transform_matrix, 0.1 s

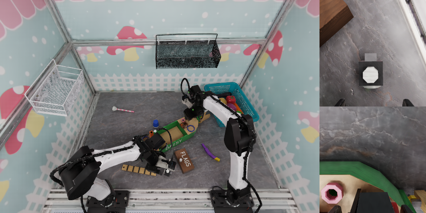R 436 -142 101, 22 13 -97, 49 -87 -1, 56. L 130 38 66, -16 -45 -88, -93 38 -2, 54. Camera -118 47 886, 63 0 -78, 0 -100 0
right matrix: 0.842 0.492 0.222 0.436 0.473 -0.871 0.134 -0.142 0.259 -0.008 -0.966 0.101; gripper: 0.056
left matrix: -0.344 -0.925 -0.161 0.130 -0.811 0.379 -0.447 0.038 0.474 -0.023 -0.880 0.066; gripper: 0.054

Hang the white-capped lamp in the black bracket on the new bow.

right matrix: 0.841 0.491 0.226 0.437 0.472 -0.871 0.135 -0.143 0.263 -0.007 -0.965 0.104; gripper: 0.057
left matrix: -0.321 -0.932 -0.168 0.127 -0.813 0.362 -0.456 0.024 0.486 -0.010 -0.874 0.042; gripper: 0.052
